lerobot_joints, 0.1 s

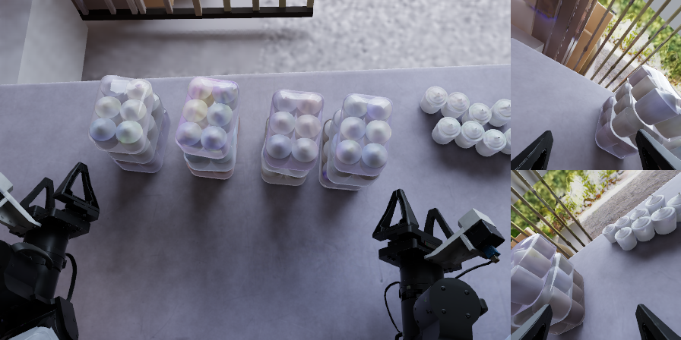R joints -10 114 35 66 -4 34, 463 -223 80, 97 -11 -23, -23 -80 -56, 79. L joints 25 121 55 51 25 -27, 509 309 95, 97 -1 -24, 12 -84 53, 80. Camera 304 2 753, 31 2 -95, 0 -100 -2
{"right_j1.pos": -10.2, "right_j2.pos": 113.9, "right_j3.pos": 34.8, "right_j4.pos": 65.6, "right_j5.pos": -3.6, "right_j6.pos": 33.5, "right_grip.pos": 84, "left_j1.pos": 25.2, "left_j2.pos": 120.9, "left_j3.pos": 54.6, "left_j4.pos": 51.1, "left_j5.pos": 25.2, "left_j6.pos": -26.9, "left_grip.pos": 85}

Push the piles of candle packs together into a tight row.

{"right_j1.pos": -13.7, "right_j2.pos": 112.8, "right_j3.pos": 36.8, "right_j4.pos": 61.5, "right_j5.pos": -7.3, "right_j6.pos": 40.1, "right_grip.pos": 83, "left_j1.pos": 28.0, "left_j2.pos": 125.3, "left_j3.pos": 60.5, "left_j4.pos": 48.0, "left_j5.pos": 33.2, "left_j6.pos": -31.3, "left_grip.pos": 84}
